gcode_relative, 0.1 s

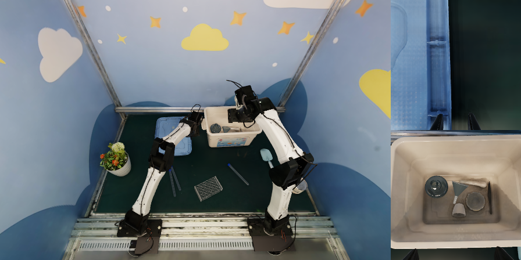R 454 -171 287, 57 4 -82, 5 -100 -1, 69. L 555 68 25, 47 1 -88, 5 -100 2, 24. Camera -119 50 884, 64 -1 -77, -1 -100 0

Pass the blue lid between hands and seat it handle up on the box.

T1 G91 G1 X0.0 Y0.0 Z0.0 A0.0 B0.0 C0.0 S69.9
T2 G91 G1 X-0.1 Y-0.3 Z0.4 A0.0 B0.0 C0.0 S23.6
